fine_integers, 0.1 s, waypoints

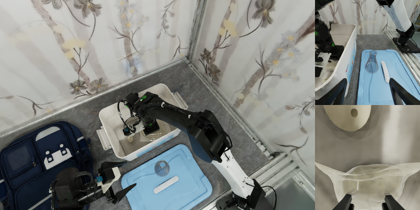R 434 -126 21, 0 -3 -100, 100 -9 0, 43. L 269 39 158, -2 -96 -27, -100 1 2, 78. Camera 145 -9 787, 44 -24 -87, -48 -88 0
43388,-12608,2132,22988,21101,-271,4328,26905,3888,15781,14013,-14000,10435,7769

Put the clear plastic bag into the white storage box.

44224,-12224,2515,22732,21056,429,3884,26883,3924,15779,14059,-13983,10351,7784
